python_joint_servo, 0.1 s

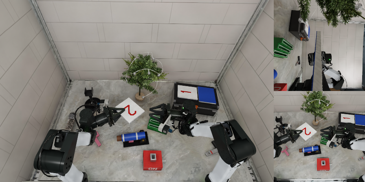R joints 20 101 42 57 -62 -80, 329 -29 209, 14 99 -3, -19 0 -98, 38. L joints -6 91 27 66 56 -95, 335 122 212, 46 -89 2, 4 4 100, 10. Camera -129 54 922, 65 -1 -76, 0 -100 1
right.servo_j([0.346, 1.755, 0.737, 1.001, -1.090, -1.400])
right.gripper.move(0.038)
left.servo_j([-0.106, 1.591, 0.472, 1.158, 0.969, -1.659])
left.gripper.move(0.010)

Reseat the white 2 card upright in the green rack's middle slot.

right.servo_j([0.373, 1.634, 0.704, 0.862, -0.955, -1.023])
right.gripper.move(0.039)
left.servo_j([-0.140, 1.508, 0.369, 1.170, 0.797, -1.651])
left.gripper.move(0.000)
